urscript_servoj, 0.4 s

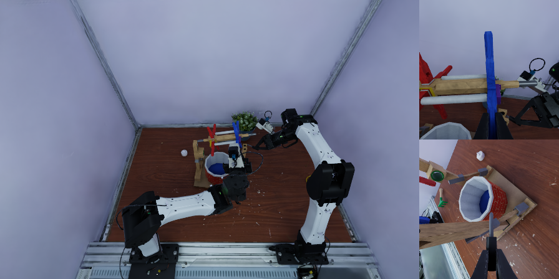R joints 3 115 111 -76 -47 -22, 402 -157 219, 6 73 -68, 53 -60 -59, 12. L joints -67 97 65 36 -61 -9, 310 -43 326, 100 -9 5, -10 -97 23, 10. Camera -104 50 895, 64 3 -77, 1 -100 -3
servoj([0.0588, 2.0144, 1.9414, -1.3273, -0.8148, -0.3874]) # right
rq_move(223) # right
servoj([-1.1675, 1.6935, 1.1386, 0.6364, -1.0714, -0.1503]) # left
rq_move(227) # left

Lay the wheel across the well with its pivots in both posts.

rq_move(255) # right
servoj([-1.1806, 1.7295, 1.0954, 0.6196, -1.0772, -0.1373]) # left
rq_move(255) # left
